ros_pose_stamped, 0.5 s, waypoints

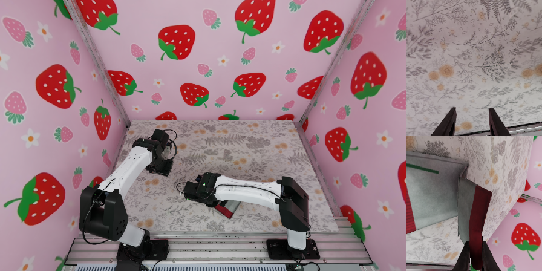R 210 -48 154, 55 -41 -72, 64 -34 69, 12. L 285 235 147, 15 -4 -99, -23 -97 0, 38. Camera -127 52 896, 64 0 -77, 0 -100 -1
right_pose: {position: {x: 0.2101, y: -0.0477, z: 0.1542}, orientation: {x: 0.806, y: 0.462, z: 0.149, w: 0.340}}
right_gripper: {position: 0.0116}
left_pose: {position: {x: 0.2854, y: 0.2354, z: 0.1467}, orientation: {x: 0.990, y: -0.117, z: 0.078, w: 0.011}}
left_gripper: {position: 0.0378}

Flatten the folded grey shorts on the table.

right_pose: {position: {x: 0.1722, y: -0.0281, z: 0.0938}, orientation: {x: 0.794, y: 0.419, z: 0.197, w: 0.394}}
right_gripper: {position: 0.0000}
left_pose: {position: {x: 0.2851, y: 0.2355, z: 0.1466}, orientation: {x: 0.990, y: -0.117, z: 0.078, w: 0.011}}
left_gripper: {position: 0.0381}
